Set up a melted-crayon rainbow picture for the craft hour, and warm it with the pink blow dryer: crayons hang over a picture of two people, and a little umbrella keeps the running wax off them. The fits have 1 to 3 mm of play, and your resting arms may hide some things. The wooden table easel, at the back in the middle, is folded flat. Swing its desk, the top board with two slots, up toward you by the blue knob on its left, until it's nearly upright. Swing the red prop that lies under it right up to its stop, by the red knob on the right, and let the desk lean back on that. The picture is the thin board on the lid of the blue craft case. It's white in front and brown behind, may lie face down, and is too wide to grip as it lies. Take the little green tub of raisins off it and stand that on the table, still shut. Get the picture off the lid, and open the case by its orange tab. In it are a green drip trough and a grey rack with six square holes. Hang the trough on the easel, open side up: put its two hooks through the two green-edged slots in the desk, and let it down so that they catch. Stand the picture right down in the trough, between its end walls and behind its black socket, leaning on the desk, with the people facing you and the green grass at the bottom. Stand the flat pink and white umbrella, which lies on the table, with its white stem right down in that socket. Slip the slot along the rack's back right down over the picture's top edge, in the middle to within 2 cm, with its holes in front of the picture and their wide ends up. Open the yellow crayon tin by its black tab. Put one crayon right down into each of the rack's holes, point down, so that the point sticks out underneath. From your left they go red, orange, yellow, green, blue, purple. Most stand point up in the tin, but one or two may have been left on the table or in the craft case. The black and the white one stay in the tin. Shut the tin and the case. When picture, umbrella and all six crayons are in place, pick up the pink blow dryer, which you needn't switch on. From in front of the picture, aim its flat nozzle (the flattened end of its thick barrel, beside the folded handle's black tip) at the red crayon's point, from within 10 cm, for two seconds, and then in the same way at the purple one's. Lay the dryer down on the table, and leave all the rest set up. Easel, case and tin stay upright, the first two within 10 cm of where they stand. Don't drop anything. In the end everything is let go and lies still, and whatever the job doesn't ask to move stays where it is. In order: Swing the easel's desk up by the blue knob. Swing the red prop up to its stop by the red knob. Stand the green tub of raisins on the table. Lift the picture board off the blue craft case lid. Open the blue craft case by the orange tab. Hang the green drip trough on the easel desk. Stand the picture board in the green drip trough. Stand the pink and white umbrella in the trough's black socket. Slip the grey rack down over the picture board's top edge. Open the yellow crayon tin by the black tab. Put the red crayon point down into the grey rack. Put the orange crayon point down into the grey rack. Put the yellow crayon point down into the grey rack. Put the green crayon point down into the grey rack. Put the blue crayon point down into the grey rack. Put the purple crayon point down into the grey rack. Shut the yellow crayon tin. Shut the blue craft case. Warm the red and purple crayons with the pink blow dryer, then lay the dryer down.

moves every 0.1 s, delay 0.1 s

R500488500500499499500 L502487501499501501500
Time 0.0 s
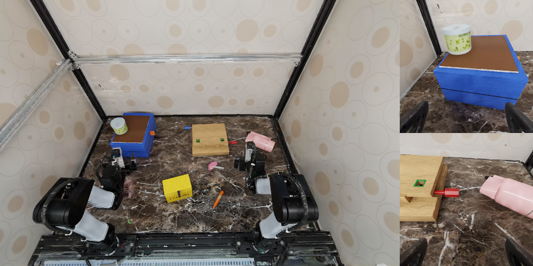C550 R553702383497548588600498504095 L399690378482516597598511517095

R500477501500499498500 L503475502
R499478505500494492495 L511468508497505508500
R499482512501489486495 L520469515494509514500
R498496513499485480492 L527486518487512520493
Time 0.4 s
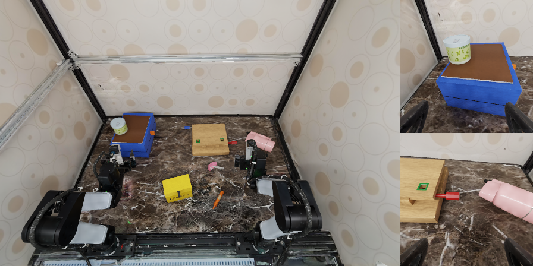C550 R553698384497548588600495506092 L401682380483514598598513515095

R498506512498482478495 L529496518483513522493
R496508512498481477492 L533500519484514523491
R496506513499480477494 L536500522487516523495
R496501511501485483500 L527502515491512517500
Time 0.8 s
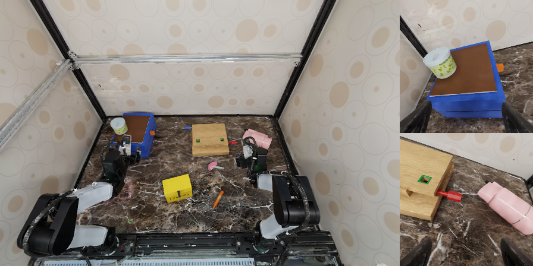C550 R553699387493550586595476522082 L410678387492523597594533500086

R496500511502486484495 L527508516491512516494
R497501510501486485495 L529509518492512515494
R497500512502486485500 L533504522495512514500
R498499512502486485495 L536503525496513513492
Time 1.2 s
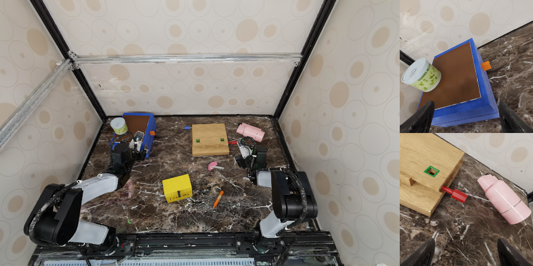C550 R552701389489552585586462534076 L419681392499531595587547485080

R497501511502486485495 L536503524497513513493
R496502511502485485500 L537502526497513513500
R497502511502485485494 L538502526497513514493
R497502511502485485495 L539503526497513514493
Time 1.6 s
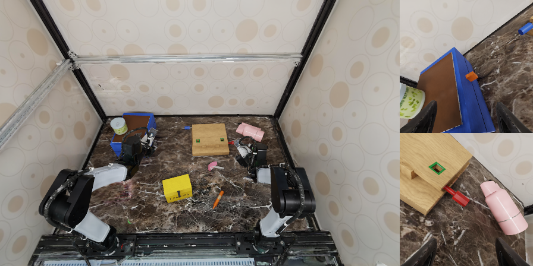C550 R552702391486552584575450543070 L430684400507536593578556472072

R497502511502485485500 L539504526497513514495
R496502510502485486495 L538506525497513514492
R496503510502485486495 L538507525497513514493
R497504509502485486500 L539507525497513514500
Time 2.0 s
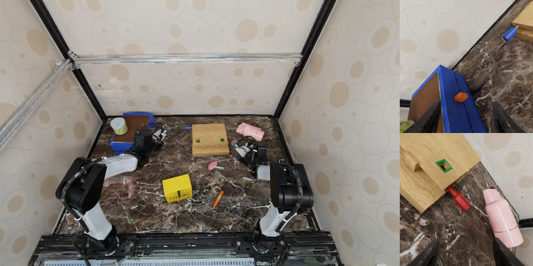C550 R551703394483553583561440551063 L442686409513540591566565462062

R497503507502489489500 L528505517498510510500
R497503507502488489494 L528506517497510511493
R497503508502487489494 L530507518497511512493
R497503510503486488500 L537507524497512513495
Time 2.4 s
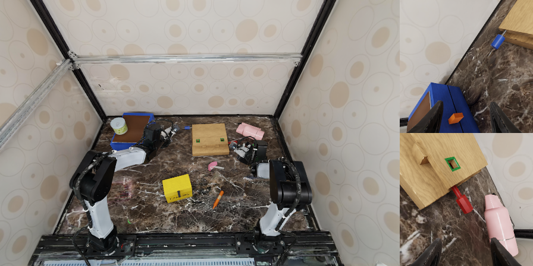C550 R551704396480553582548432556058 L451688415517544588554571454056

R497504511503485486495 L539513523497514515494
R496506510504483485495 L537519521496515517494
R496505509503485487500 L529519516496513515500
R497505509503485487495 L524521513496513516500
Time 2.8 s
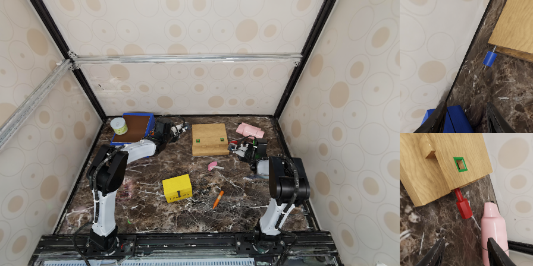C550 R551705399476553581531425558052 L463692424521548585537576447049

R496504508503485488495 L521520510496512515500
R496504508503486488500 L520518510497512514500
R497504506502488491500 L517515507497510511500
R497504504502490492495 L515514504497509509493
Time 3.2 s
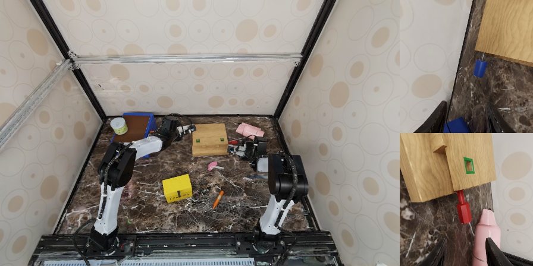C550 R550706401473553580515420558048 L468697428523554581521579442049

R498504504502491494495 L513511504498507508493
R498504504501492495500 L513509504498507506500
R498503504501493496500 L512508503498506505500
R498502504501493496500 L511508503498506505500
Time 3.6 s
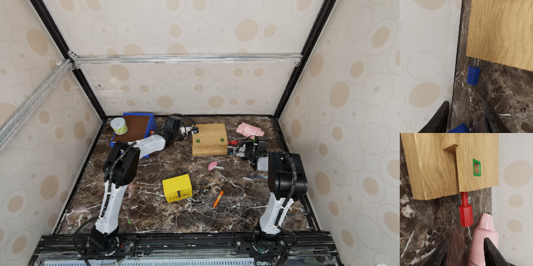C550 R550707402470553579505418557043 L471701430523557579511579440043

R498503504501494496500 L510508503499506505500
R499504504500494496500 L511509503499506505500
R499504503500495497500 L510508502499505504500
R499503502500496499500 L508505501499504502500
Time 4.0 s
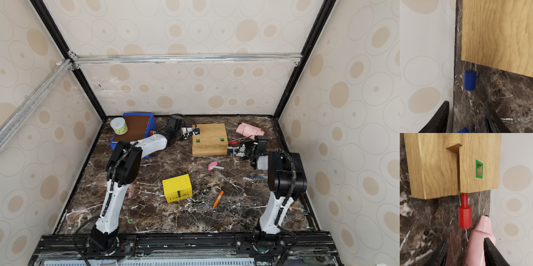C550 R550707403469553579499417556043 L472703431523559578505579439043

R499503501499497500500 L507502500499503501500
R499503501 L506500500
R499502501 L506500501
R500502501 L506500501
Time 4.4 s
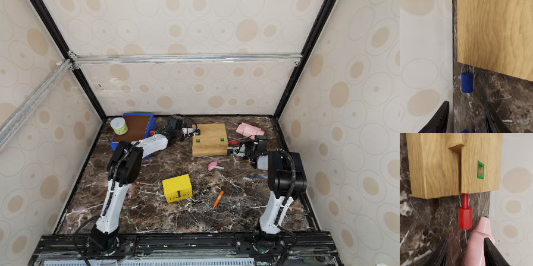C550 R550707404468553579497417555043 L473704431524559577502579438043

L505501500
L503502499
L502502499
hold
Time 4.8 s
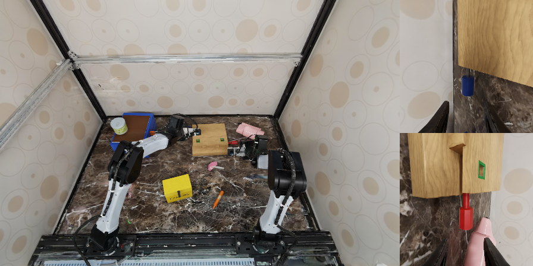C550 R550708404467554578497417556043 L474704431525560576502578438043

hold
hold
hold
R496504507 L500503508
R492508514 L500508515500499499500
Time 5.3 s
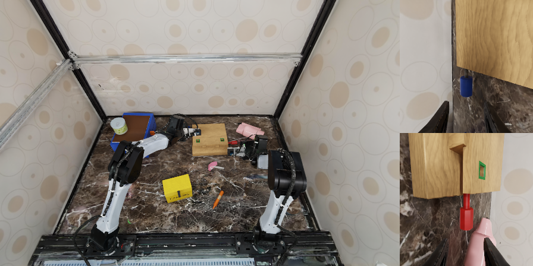C550 R550708404467554578497417556043 L474704431525560576502578438043

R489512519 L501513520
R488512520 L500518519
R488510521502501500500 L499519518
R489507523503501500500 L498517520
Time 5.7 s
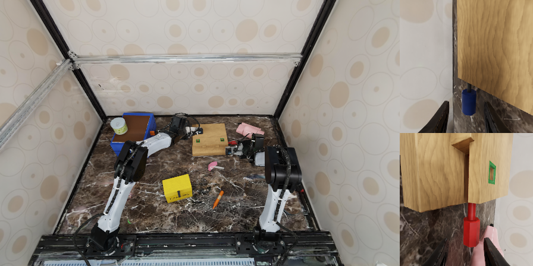C550 R547713408466555576496418558043 L478708436526559576502579439042

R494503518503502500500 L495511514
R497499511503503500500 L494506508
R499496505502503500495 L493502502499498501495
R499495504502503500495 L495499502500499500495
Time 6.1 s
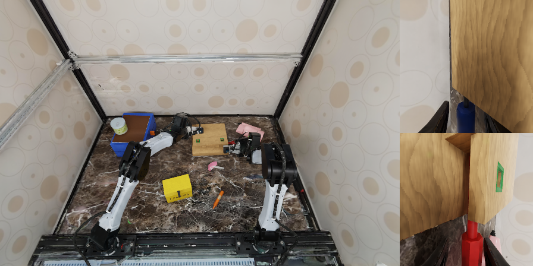C550 R545715413465555576495418557042 L478711440526560576502578438042

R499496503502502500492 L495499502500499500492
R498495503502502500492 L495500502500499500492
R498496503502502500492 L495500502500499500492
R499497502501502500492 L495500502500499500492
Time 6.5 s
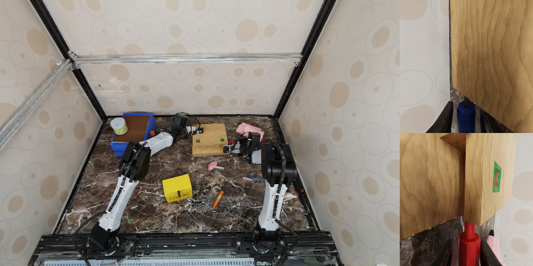C550 R545715413466554577496418556031 L478711440526560576502578438031

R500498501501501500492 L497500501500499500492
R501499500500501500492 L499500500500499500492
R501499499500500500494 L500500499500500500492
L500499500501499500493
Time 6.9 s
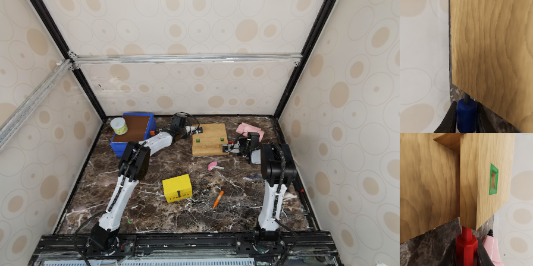C550 R545715414467554577496417556021 L477712440525560576502578437021

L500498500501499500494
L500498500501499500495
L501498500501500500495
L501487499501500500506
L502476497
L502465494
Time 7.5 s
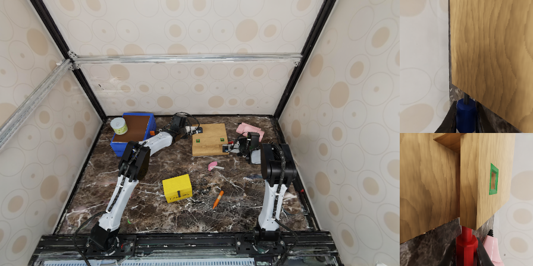C550 R545715414467554577496417556021 L477712440525560576503578437021

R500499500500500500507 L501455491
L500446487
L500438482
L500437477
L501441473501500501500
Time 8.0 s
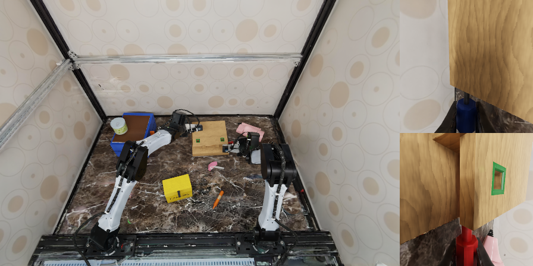C550 R545715414467554577496417556021 L477701439525559577503579438021

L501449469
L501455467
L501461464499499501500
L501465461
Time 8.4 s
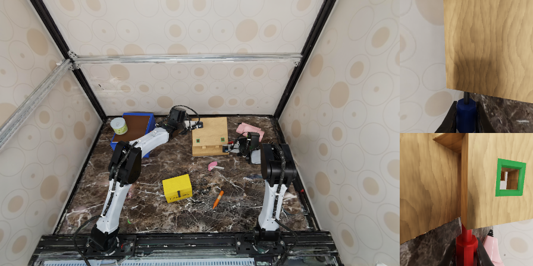C550 R545715414467554577496417556021 L477691433525558578503580440021

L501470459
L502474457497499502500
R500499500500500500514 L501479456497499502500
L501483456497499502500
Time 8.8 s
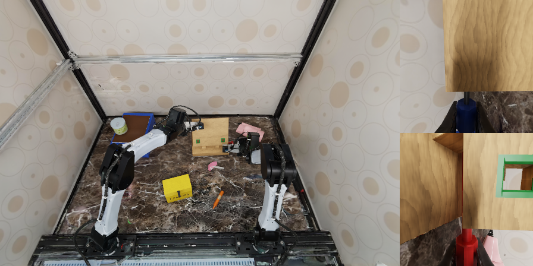C550 R545715414467554577496417556023 L477683423524557578504580441021

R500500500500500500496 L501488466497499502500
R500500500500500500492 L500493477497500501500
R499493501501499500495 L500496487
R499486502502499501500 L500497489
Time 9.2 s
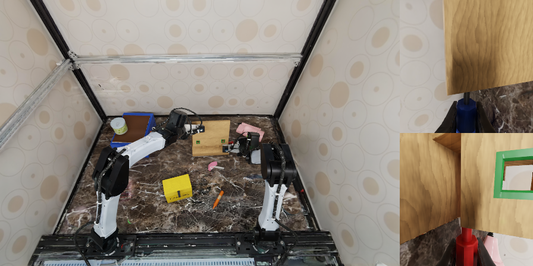C550 R545714414467554577496417556024 L478680416523558578504580440020

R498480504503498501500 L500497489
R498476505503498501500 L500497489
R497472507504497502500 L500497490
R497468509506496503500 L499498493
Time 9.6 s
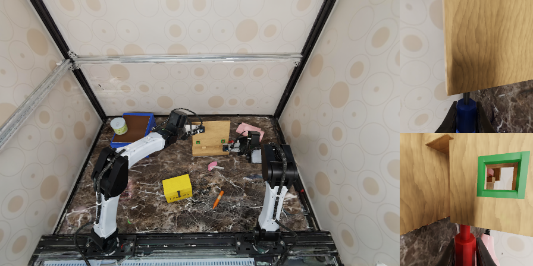C550 R545712413467554577496417556024 L478679415523558578504580440020

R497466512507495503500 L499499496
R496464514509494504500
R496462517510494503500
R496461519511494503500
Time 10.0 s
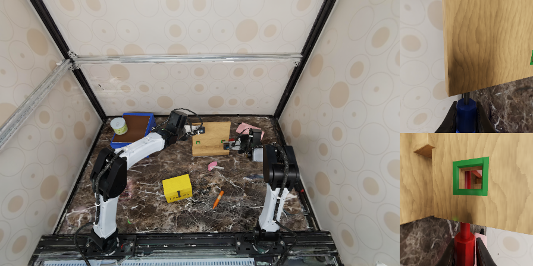C550 R544707414464552577497417555024 L478679413523559577504579438020

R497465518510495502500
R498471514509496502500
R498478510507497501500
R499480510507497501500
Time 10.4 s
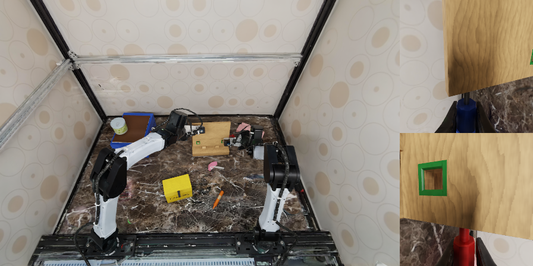C550 R544702417461548578497414551024 L478679413523559577504579438020

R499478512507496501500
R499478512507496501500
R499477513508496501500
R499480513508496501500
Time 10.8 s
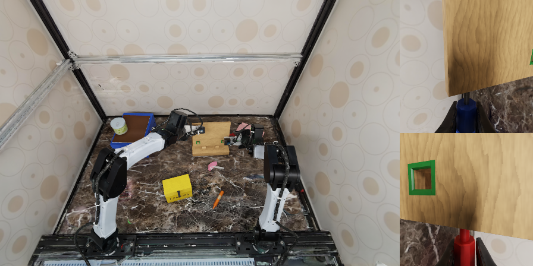C550 R544700418460546579498413550024 L478679413523559577504579438020

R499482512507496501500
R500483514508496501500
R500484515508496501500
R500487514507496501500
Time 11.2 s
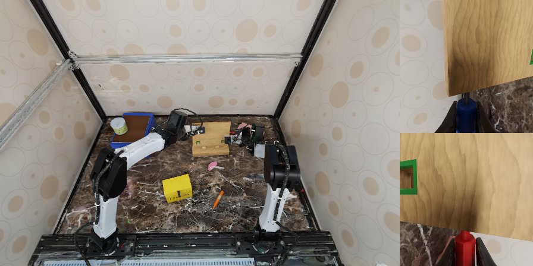C550 R544697420458544580498412548024 L478679413523559577504579438020

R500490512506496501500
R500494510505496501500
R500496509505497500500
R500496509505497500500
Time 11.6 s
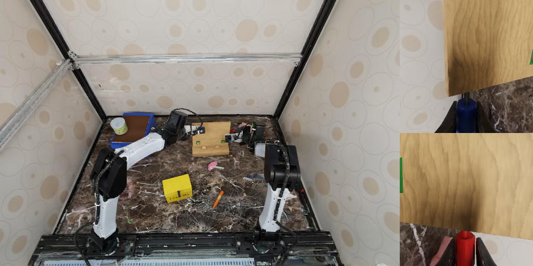C550 R544696421457542580498411546024 L478679413523559577504579438020

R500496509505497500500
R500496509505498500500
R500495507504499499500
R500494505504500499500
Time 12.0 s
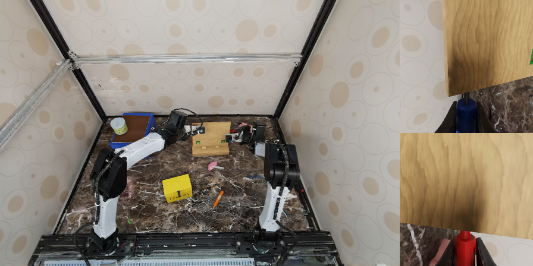C550 R544696422455541579498411545024 L478679413523559577504579438020

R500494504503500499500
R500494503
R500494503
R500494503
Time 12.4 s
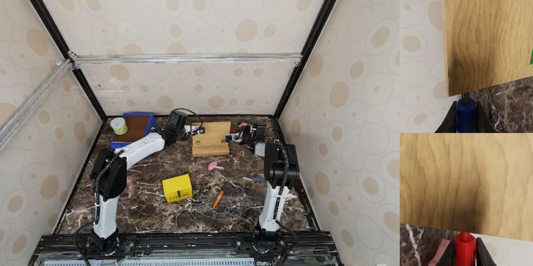C550 R543696422454540579497410544024 L478679413523559577503579438020

R500494503
R500494503
R500494503
R501494503
R501494503
R501495503
R500495503
R501495503
R501495502
R501495502
R500494503 L499501507
R500493504 L498502514
R501493504 L498504519
R501493503 L499505524
R501493502 L499507527
R500493502 L499509527
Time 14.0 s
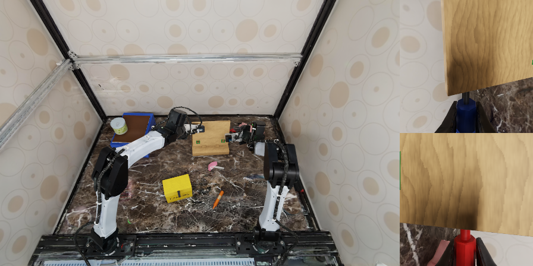C550 R543696423455540579497410544024 L478680416524560576503578438021

R501493502 L500510526
R501493502 L500511526501499500500
R501493502502501500536 L500509520
R500494501502500500536 L500507514
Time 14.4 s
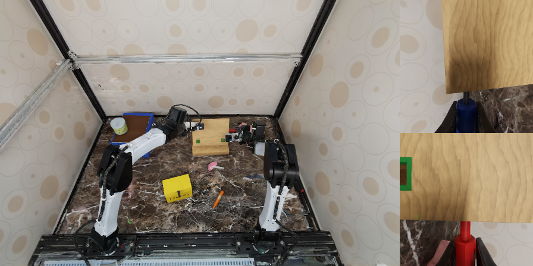C550 R543695424455539580497409542041 L477682422524560576503578438021

R500500497499500501519 L500505510
R500510493495500501500 L500504509
R499510493495500501500 L500504509
R499510493495500501500 L501504509
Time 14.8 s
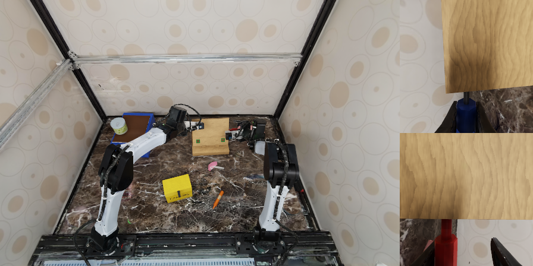C550 R544692425455536581496408539060 L477682423524560576503578438021

R499510493496500501500 L500504508501499500522
R499510493496500501500 L500502505501499500522
R499510493496500501500 L501501502501498498514
R499510493495500501500 L501502501500497496500
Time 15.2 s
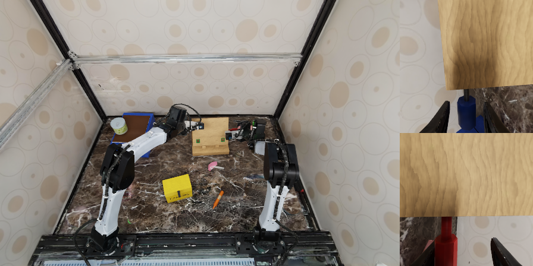C550 R544692425455536582497408538060 L477683424523560577498579439041

R499510494495500501500 L501503501500497496500
R499510495495500501500 L502503501499497496500
R504506486496500500500 L502504500499498497500
R509501477496500500500 L501503499
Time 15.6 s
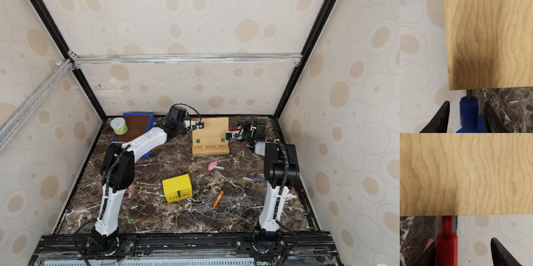C550 R544692424455536582497408539060 L477683425523559577501579439041

R514498471496500500500 L499493489
R517496471497499500500 L498485479
R511502480496498500500 L490480468499499498500
R503510487495497500500 L484465462501497495500
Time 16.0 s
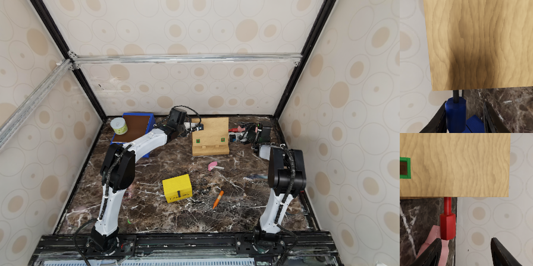C550 R549687417458535584499407538060 L476685423522560577503578438041

R497517492494496500500 L474470459498494490505
R496521493494496500500 L468478462497490486505
R496520494494496500500 L474485473497491487500
R496520494494497499500 L472486477498489485500
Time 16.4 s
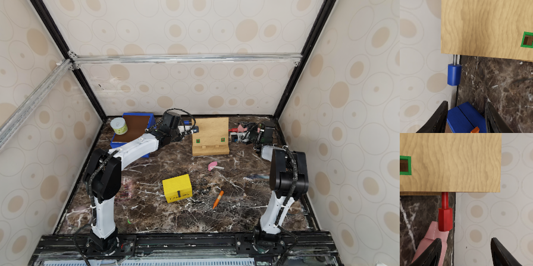C550 R549685416457535583499407538060 L469681411522561576513576436045

R497518495495497500500 L467484479499488483500
R498516497496498500500 L473484481500490485500
R499513498497499500500 L471479485501489484509
R501511500 L470478488502488483509
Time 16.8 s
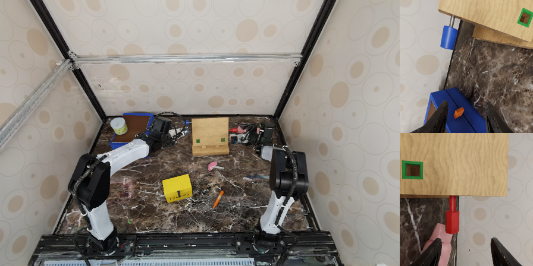C550 R548687415455537581497408540060 L459682405518562576530570436047

R501508500 L473484488501490485505
R501504500 L467485490501489486506
L466484492501488485506
L469486492501490487500
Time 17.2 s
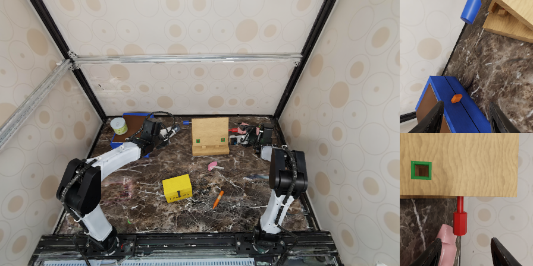C550 R548690414455539580497409542060 L449681403515561578547565440057

L466485493502488487506
L465486493502488486506
L470487493502490488500
L467487493502488487506
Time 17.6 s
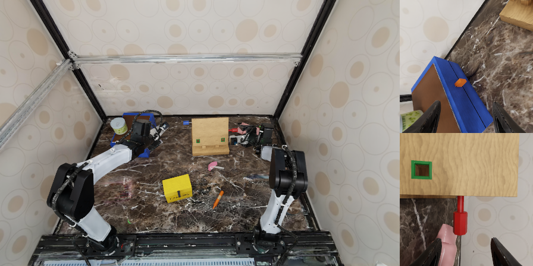C550 R549690414455539580497409542060 L437681402510560579563558448064

L466486493502487486506
L472487492502490488500
L468487492503488488506
L466489492503487487506
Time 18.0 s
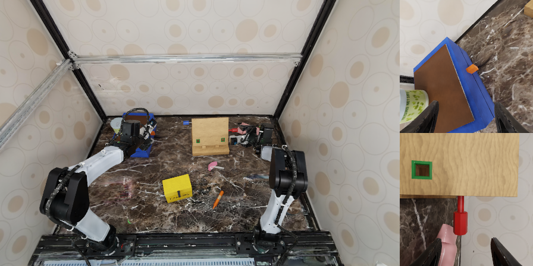C550 R549690414455539580497409542060 L425681402504560580576550459070

L472490492503490489500
L468489493503488489506
L467488493504487488506
L474488493504490489500
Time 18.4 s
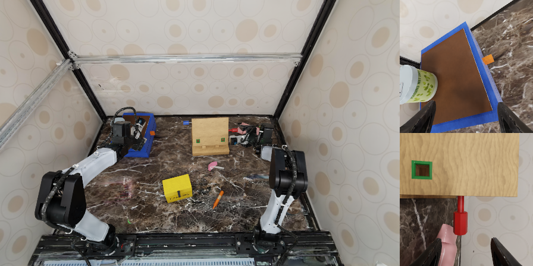C550 R549690414455539580497409542060 L414681401497560580586542471077

L470488494504488488505
L469488497504487486505
L467489501505485484507
L467489505505484483505
